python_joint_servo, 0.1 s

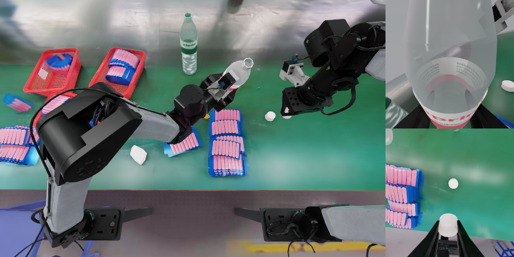R joints 5 92 75 -68 1 -5, 301 -286 132, 8 0 -100, 17 -99 2, 31. L joints -46 131 67 65 -1 20, 414 -121 130, 70 -71 0, -67 -66 -34, 57. Camera 58 -6 553, 41 1 -91, 0 -100 -1
right.servo_j([0.082, 1.610, 1.310, -1.192, 0.010, -0.093])
right.gripper.move(0.031)
left.servo_j([-0.811, 2.290, 1.166, 1.126, -0.020, 0.344])
left.gripper.move(0.057)

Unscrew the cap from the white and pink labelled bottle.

right.servo_j([0.066, 1.669, 1.243, -1.100, 0.009, -0.042])
right.gripper.move(0.026)
left.gripper.move(0.052)
